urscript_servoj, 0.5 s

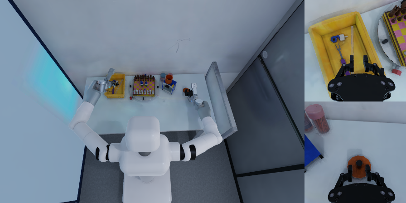R joints 41 51 -56 -63 65 10 3, 639 -382 45, 85 16 -50, 18 -98 0, 30. L joints -70 47 68 -71 -75 49 2, 650 283 152, 64 -21 -74, -31 -95 0, 21. Camera -175 -29 1339, 47 -1 -88, 0 -100 1
servoj([0.7242, 0.8818, -0.9806, -1.1009, 1.1321, 0.1677, 0.0560]) # right
rq_move(147) # right
servoj([-1.2287, 0.8153, 1.1933, -1.2308, -1.3123, 0.8470, 0.0262]) # left
rq_move(178) # left

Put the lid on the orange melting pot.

servoj([0.7646, 0.7977, -0.9996, -0.9619, 1.0983, 0.1426, 0.1034]) # right
rq_move(145) # right
rq_move(174) # left
